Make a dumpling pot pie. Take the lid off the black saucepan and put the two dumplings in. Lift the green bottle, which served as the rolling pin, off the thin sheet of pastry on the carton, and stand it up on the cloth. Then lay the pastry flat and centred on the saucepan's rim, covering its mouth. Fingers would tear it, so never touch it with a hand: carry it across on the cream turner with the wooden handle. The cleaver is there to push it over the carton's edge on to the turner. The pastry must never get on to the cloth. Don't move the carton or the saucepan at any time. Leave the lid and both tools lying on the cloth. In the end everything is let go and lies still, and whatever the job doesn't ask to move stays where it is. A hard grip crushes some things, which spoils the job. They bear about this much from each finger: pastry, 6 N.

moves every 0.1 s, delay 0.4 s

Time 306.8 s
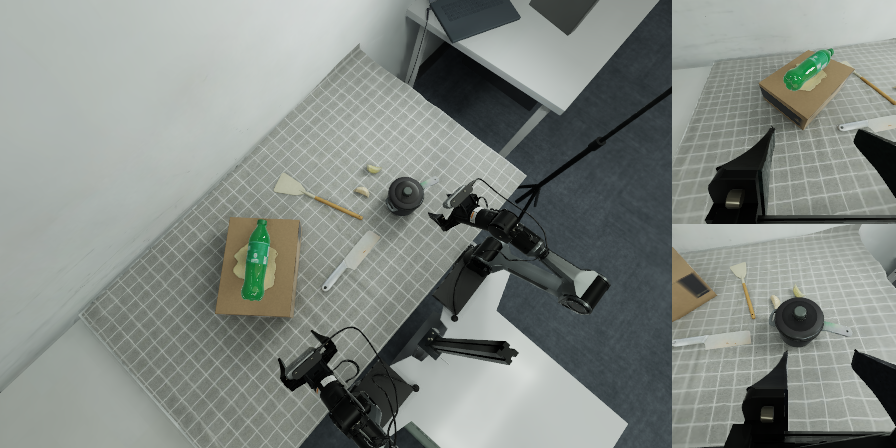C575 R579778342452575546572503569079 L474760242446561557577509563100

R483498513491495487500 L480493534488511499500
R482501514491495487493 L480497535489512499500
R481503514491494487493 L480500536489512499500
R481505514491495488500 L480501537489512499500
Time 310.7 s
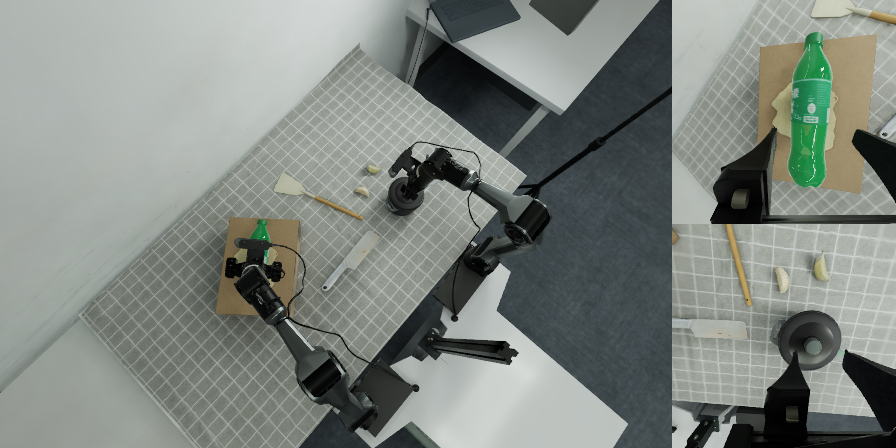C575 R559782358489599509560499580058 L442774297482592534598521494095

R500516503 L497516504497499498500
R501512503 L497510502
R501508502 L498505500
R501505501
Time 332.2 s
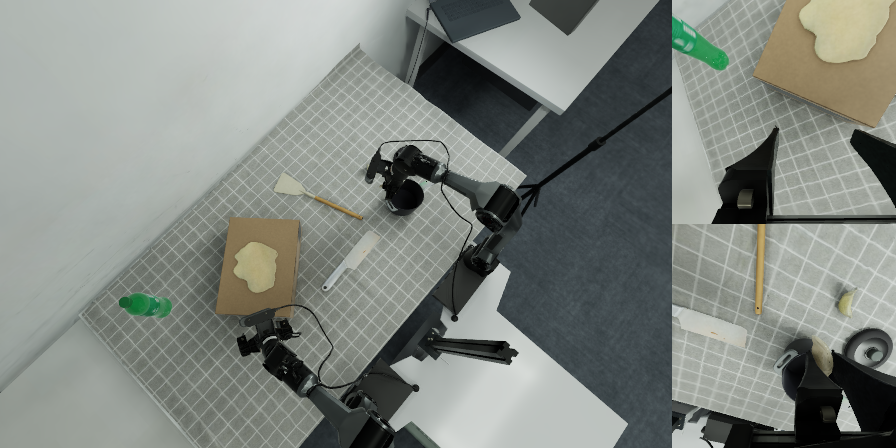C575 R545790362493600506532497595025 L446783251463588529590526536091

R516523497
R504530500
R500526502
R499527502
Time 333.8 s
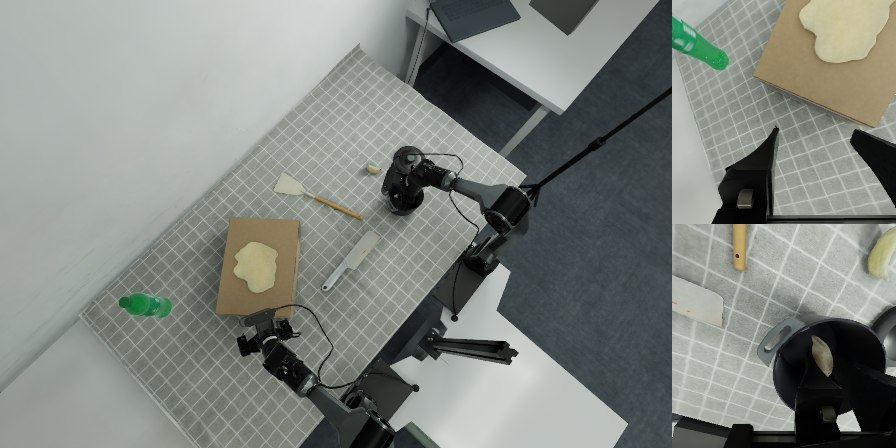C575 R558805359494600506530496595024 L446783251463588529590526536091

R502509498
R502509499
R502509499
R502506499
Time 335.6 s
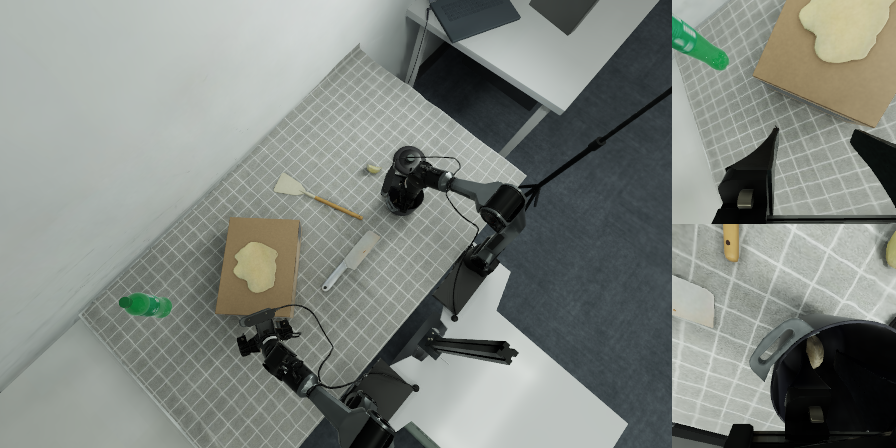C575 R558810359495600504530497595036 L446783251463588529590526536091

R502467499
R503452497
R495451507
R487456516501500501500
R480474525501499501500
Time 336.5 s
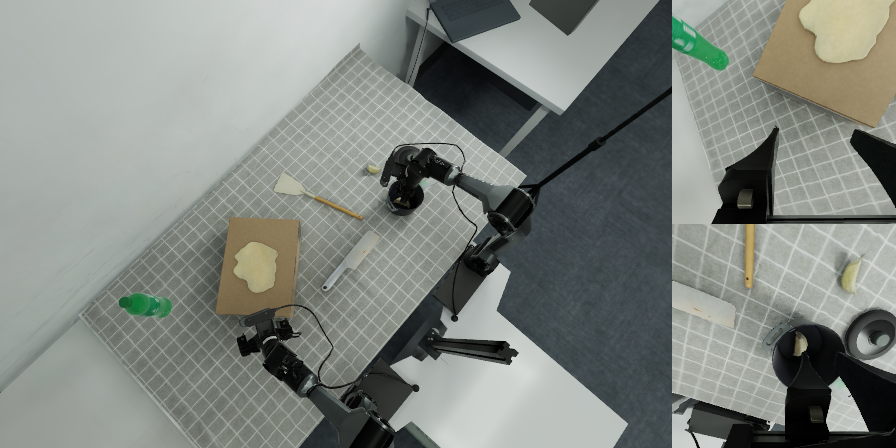C575 R554792363493600506530496595036 L446783251463588529590526536091

R477507530501498500500
R480508526501499500512
R484509522501499500512
R488509518501499500506
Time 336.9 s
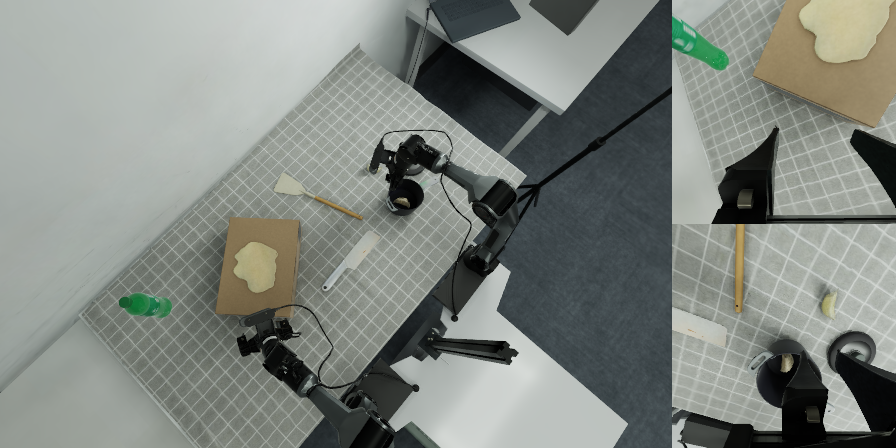C575 R545792373492599507529495596040 L446783251463588529590526536091

R491507515
R493505513
R495504510501499500500
R496504508501499500506
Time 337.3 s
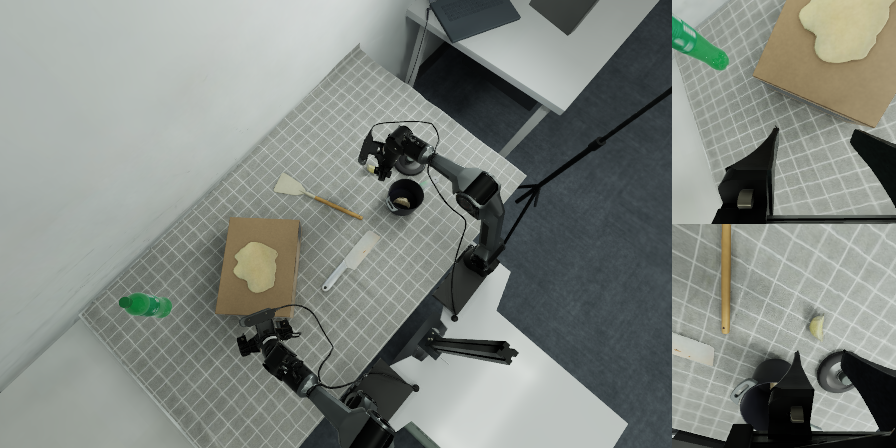C575 R538795382491599509528494596054 L446783251463588529590526536091

R497504508501499500506
R497504508
R497504508
R497503507
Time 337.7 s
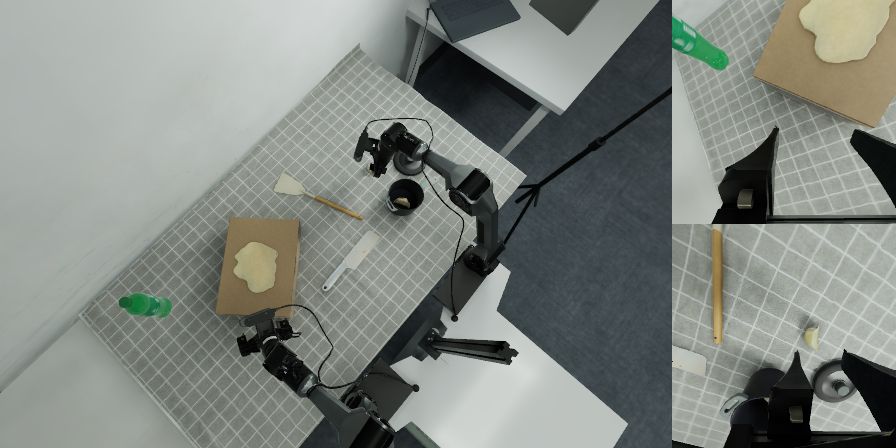C575 R535797385490599509527494596056 L446783251463588529590526536091

R499502505
R501501503
R501500502
R501499502
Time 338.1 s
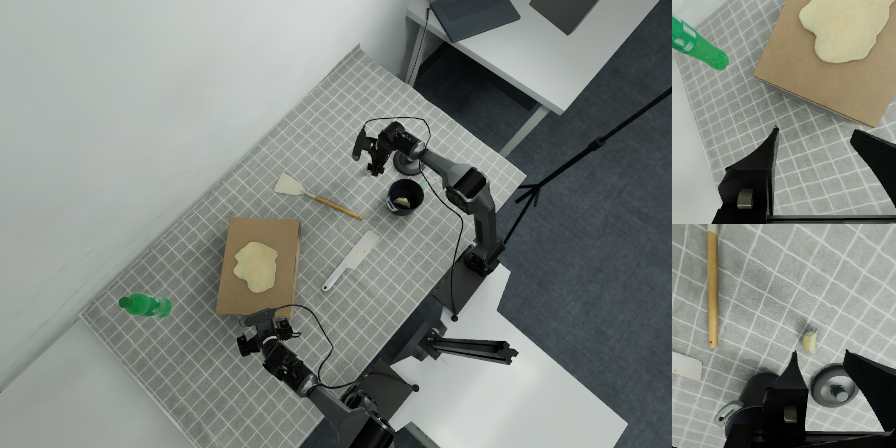C575 R533799387490599509527494596060 L446783251463588529590526536091

R502500502
R502500502
R502500501
hold
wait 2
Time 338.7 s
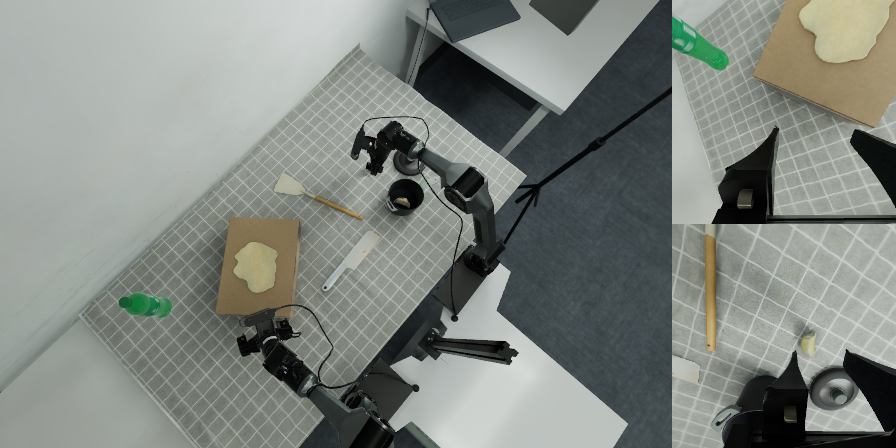C575 R533799388490599510527494596060 L446783251463588529590526536091

R501506500499497499500
R501512501498495498500
R502524501497491496500
R501532501496488495500
R501536501495485494500
R500537502495485494500
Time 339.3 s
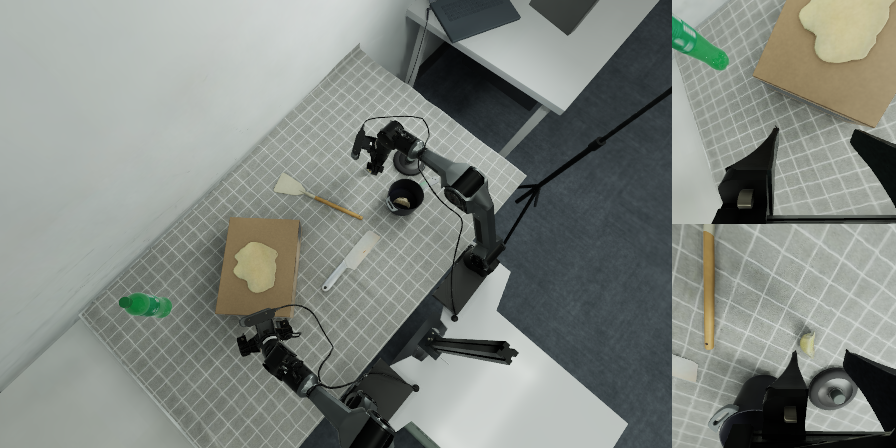C575 R533799388490599510526493596060 L446783251463588529590526536091

R500529502496487496500
R500523501497490497500
R500511500498494498500
R499504500
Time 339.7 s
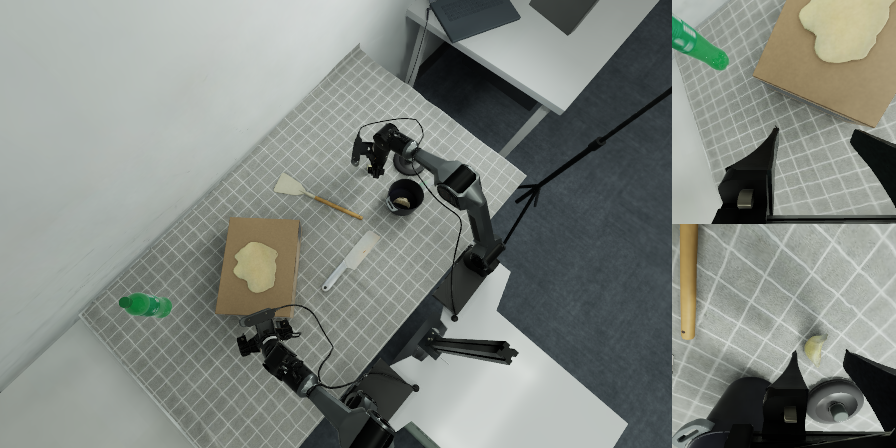C575 R535810389496600504511497599060 L446783251463588529590526536091

hold
hold
R499499499500500500495
R499500499500500500495
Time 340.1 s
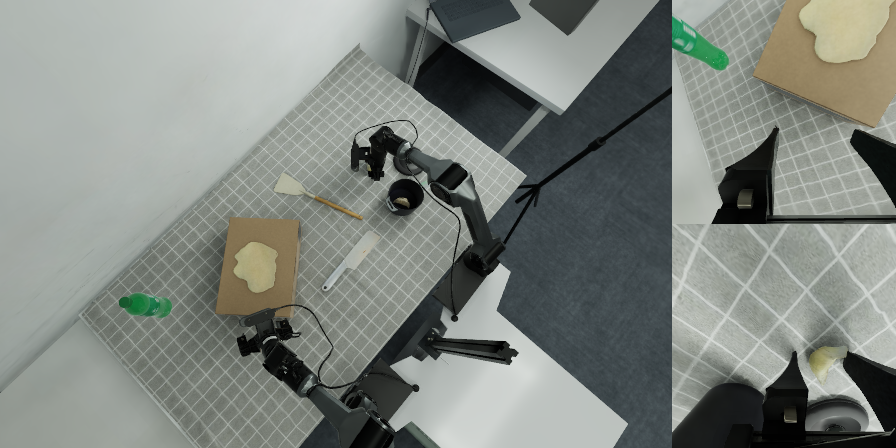C575 R535818389500600500500500600060 L446783251463588529590526536091

R499500499500500500492
R499500499500500500492
R499500499500500500492
R499500499500500500492
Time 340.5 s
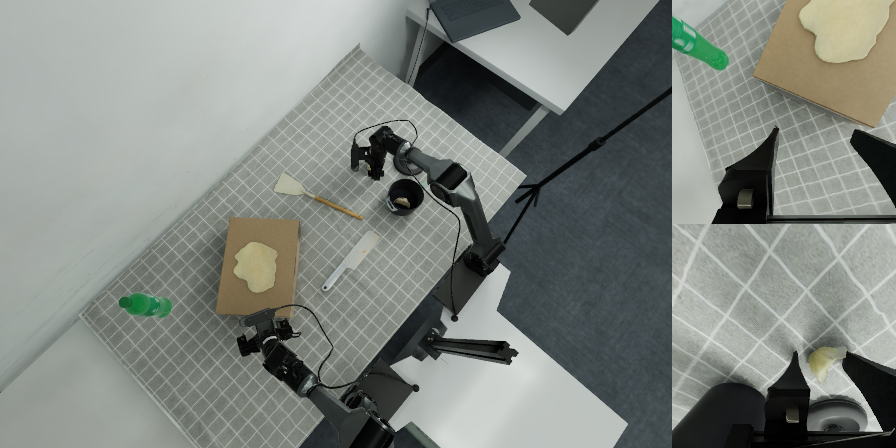C575 R535818389500600500500500600056 L446783251463588529590526536091

R499500499500500500492
R500500500500500500492
R500500500500501500492
R500500500500501500492
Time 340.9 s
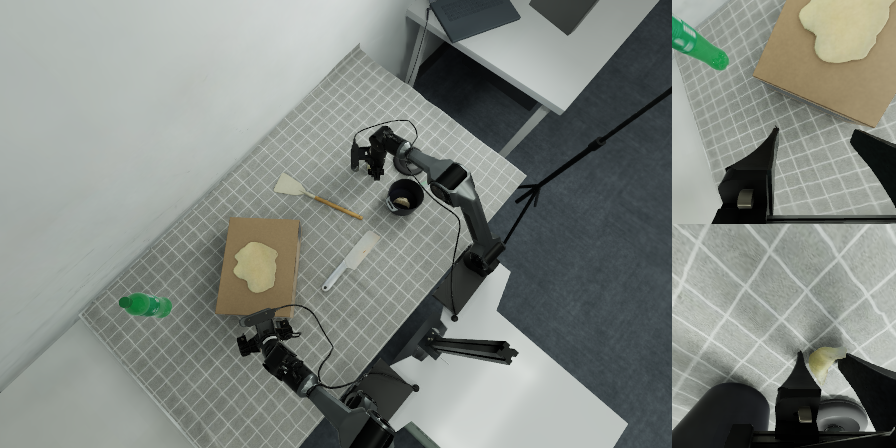C575 R535818389500600500500500600045 L446783251463588529590526536091

R500500500500500500492
R500500500500500500492
R500500500500500500492
R500500500500500500492
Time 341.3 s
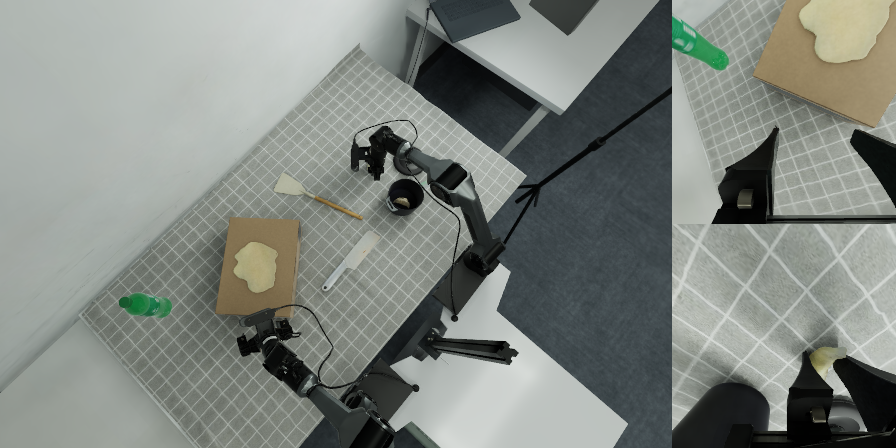C575 R535818389500600500500500600034 L446783251463588529590526536091

R500500500500500500495
R500500500500500500495
R500493500501500501506
R500487500502500502500
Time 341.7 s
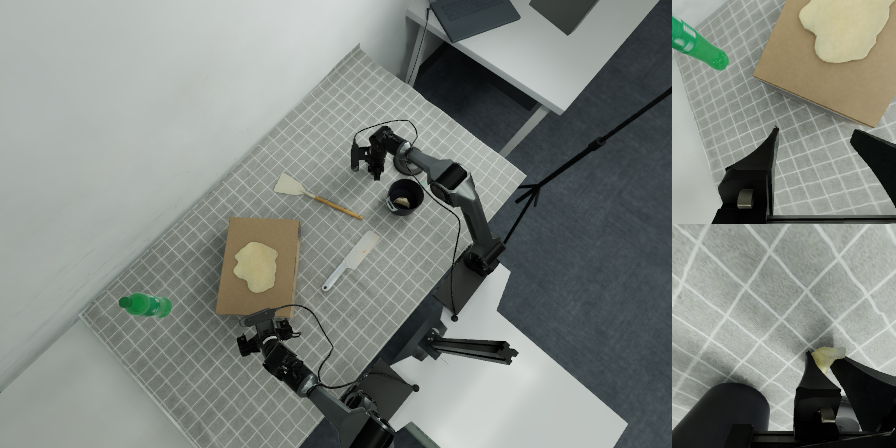C575 R535818389500600500500500600026 L446783251463588529590526536091

R500470500504500505500
R500454500507500507500
R500445499508500508500
R500443499508500508500
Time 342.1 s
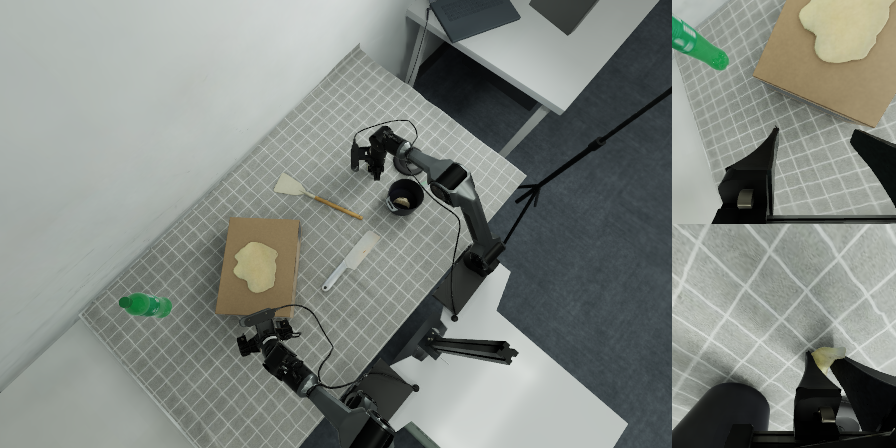C575 R535817389500600500500500600026 L446783251463588529590526536091

R501456498506500506500
R502469497504500504500
R502484498502500502500
R502493498
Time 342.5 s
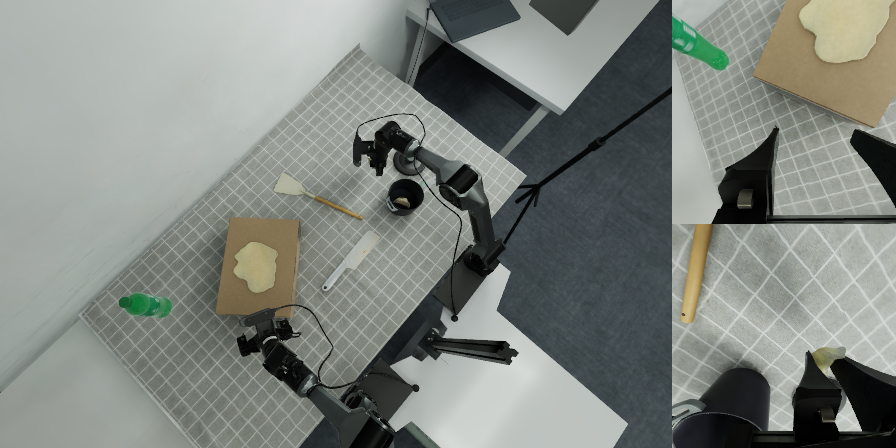C575 R534803390493599508500492600026 L446783251463588529590526536091

R501497498
R501498498
R501498498
R501498499
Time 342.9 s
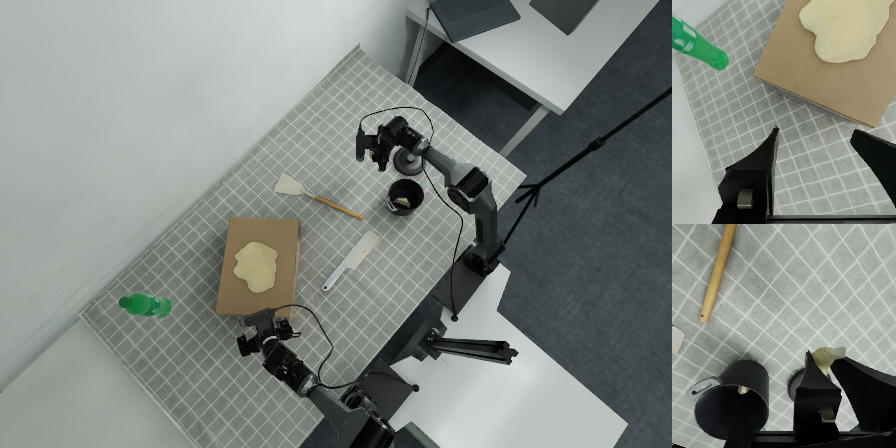C575 R534794390488599512501488599026 L446783251463588529590526536091

R501498499
hold
hold
hold
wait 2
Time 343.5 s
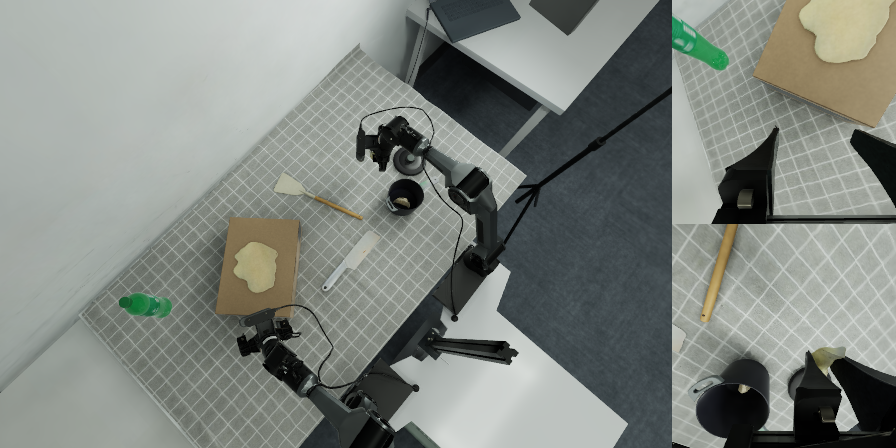C575 R534793390488598513501487599026 L446783251463588529590526536091

R506500493499502500500
R512500486498503500500
R519499477498505499500
R522497472498506500500
R522496469498507500500
R513497480500505501500
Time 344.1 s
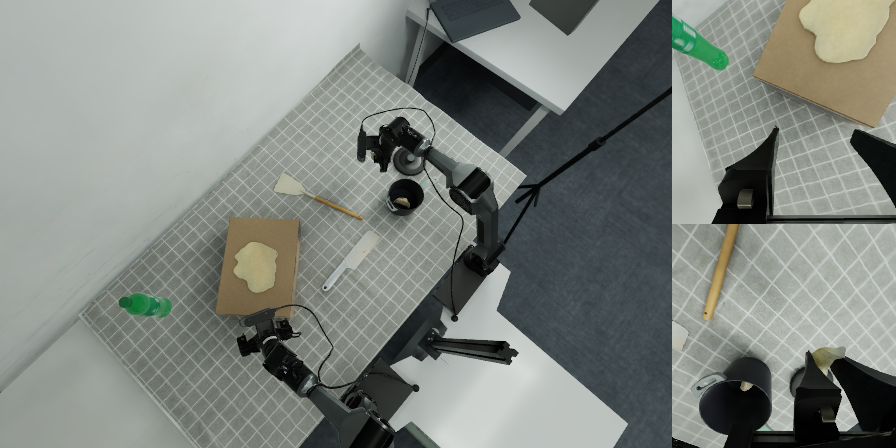C575 R535793389489599512501488599026 L446783251463588529590526536091

R513498480499505501500
R516498477499506501500
R521498471499507500500
R514498478499506500500
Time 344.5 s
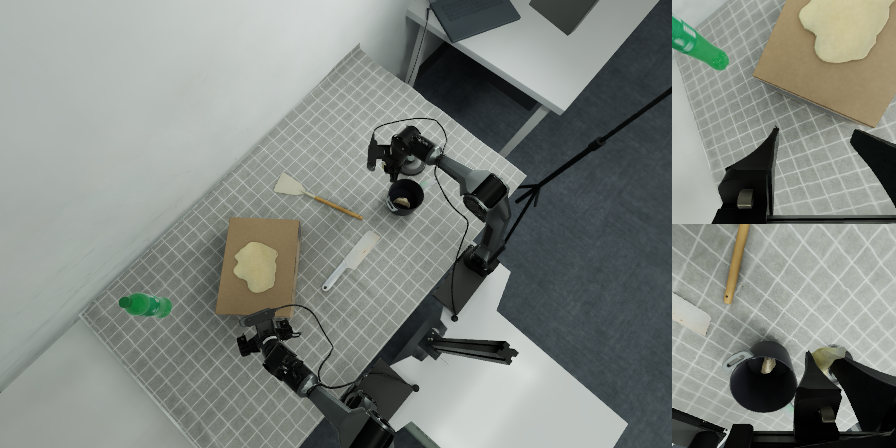C575 R545792378492599508508493599026 L446783251463588529590526536091

R515501478499506500500
R518503475499506500500
R521505471498506500500
R513517482499505500500
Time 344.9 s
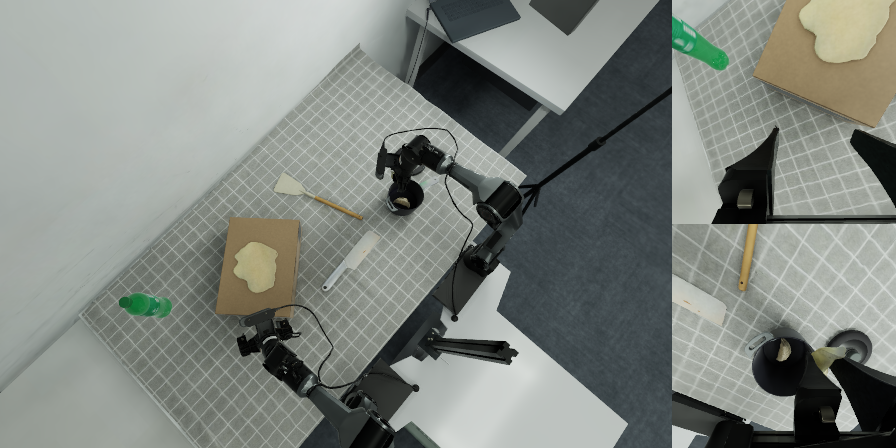C575 R552791369494600506514495599026 L446783251463588529590526536091

R504527493500503501500
R497524500
R494523502
R494523503
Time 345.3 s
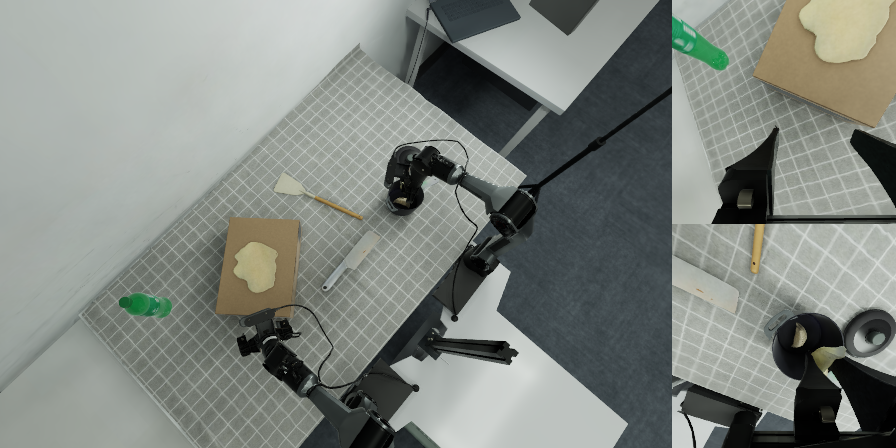C575 R558791361496600504520497598026 L446783251463588529590526536091

R495523503
R495521502
R495515502
R496513502
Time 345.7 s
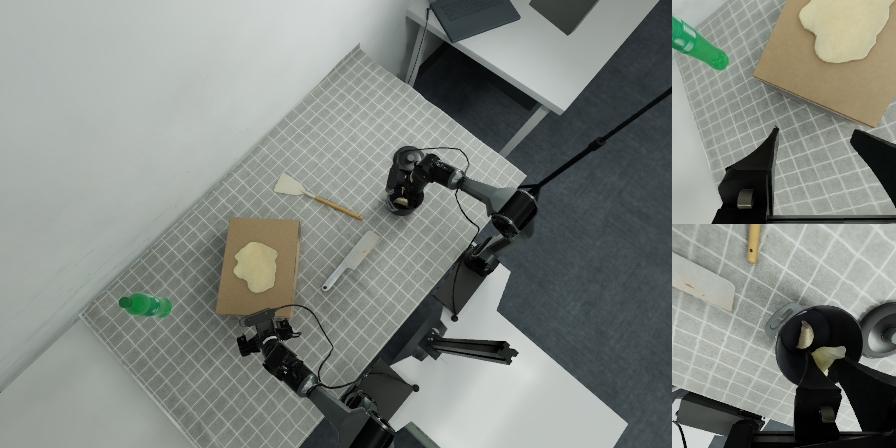C575 R560799358496600504523497597026 L446783251463588529590526536091

R496512502
R496513502
R496514502
R496514501
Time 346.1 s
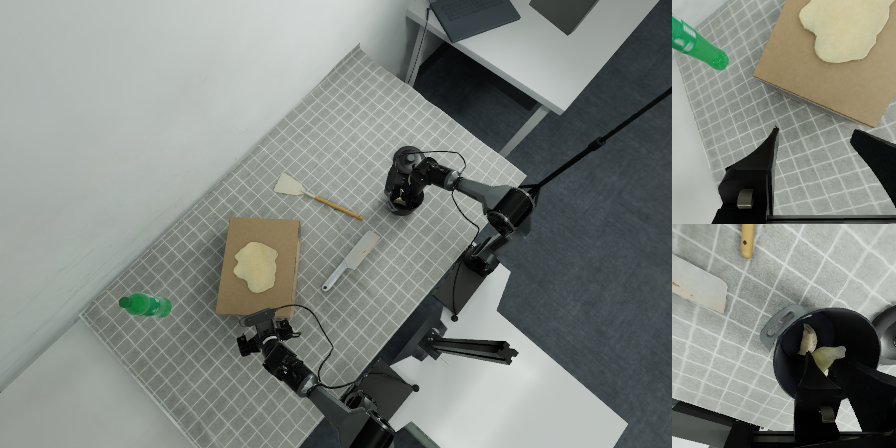C575 R560803359496600504523497597026 L446783251463588529590526536091

R496512501
R497509501
R497506501
R497505501
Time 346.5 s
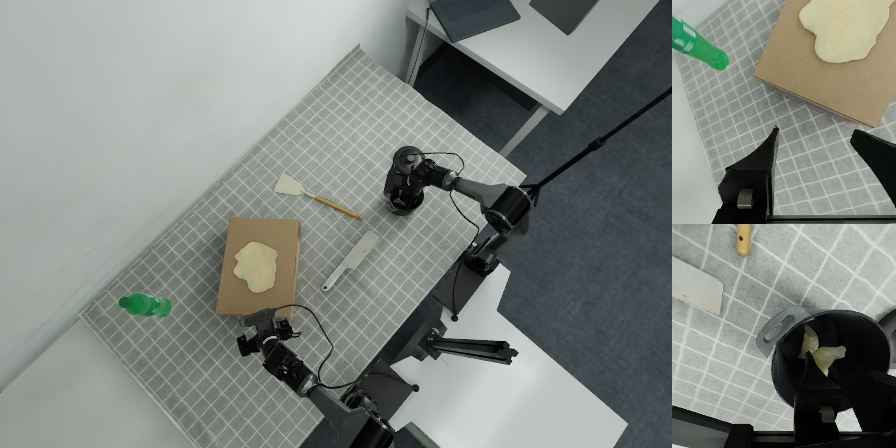C575 R560806359496600504523497597025 L446783251463588529590526536091

R497505501
R497505501
R497504501
R498502500
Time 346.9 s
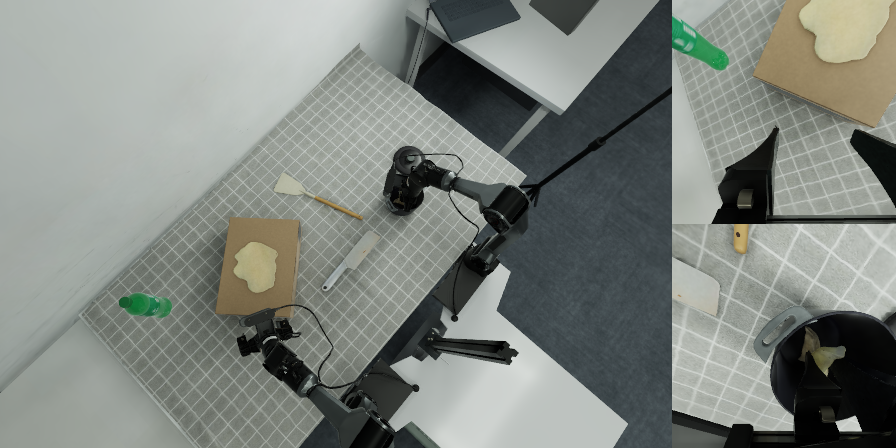C575 R560808359496600504523497597025 L446783251463588529590526536091

hold
hold
hold
hold
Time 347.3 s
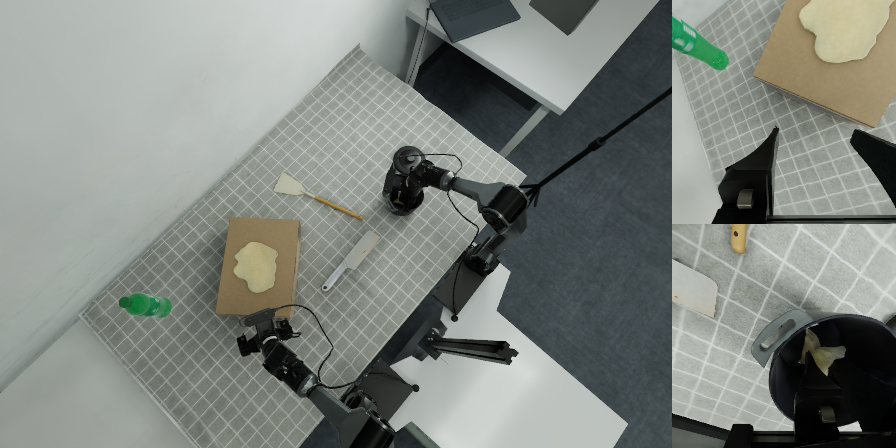C575 R559809359496600504523497597025 L446783251463588529590526536091

R500500500500500500514 L505500504500503499500
R500500500500500500511 L510501509500506499500
R500500500500500500505 L521503517500512497500
L530504524500517495500
L527504520500515495500
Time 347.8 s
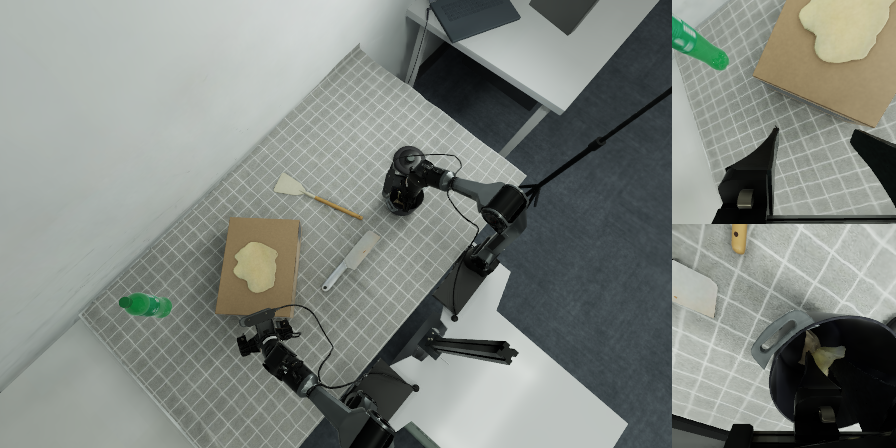C575 R559809359496600504523497597025 L446783251463588529590526536091

L529505521499515495500
L532505524499517495500
L528504521499515495500
R500494500 L529505522499516494500
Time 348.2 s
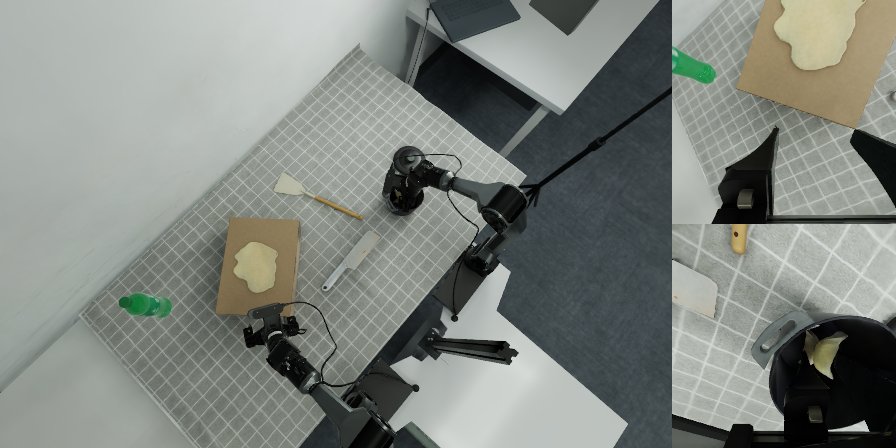C575 R559809359495600504523497597037 L451784256467589532593525526091

R501487499 L532507524499517494500
R501486499 L529507522499515494500
R501472499 L528508521499515494500
R502460499 L529508522498515494500
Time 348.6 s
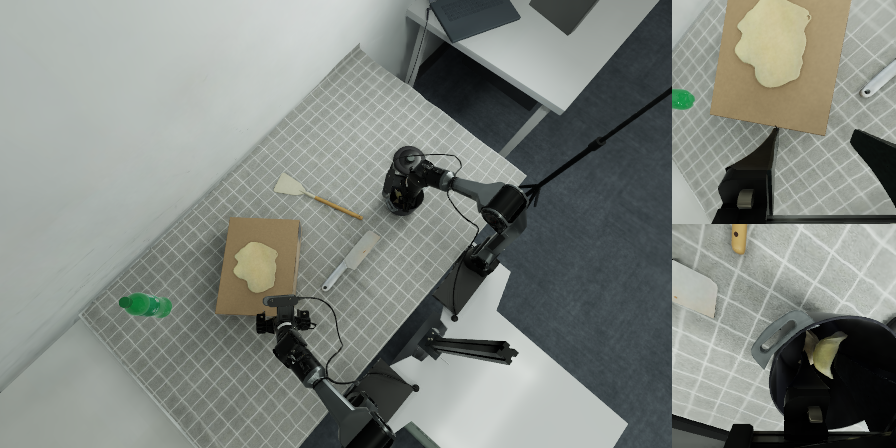C575 R559809359495600504523497597037 L461784263477590537597521508091

R502456498 L529508522498516495500
R488464499501501502500 L531512522498517494493
R473474500501502504500 L532516523499518494493
R470481500501503504500 L528516520499515494500
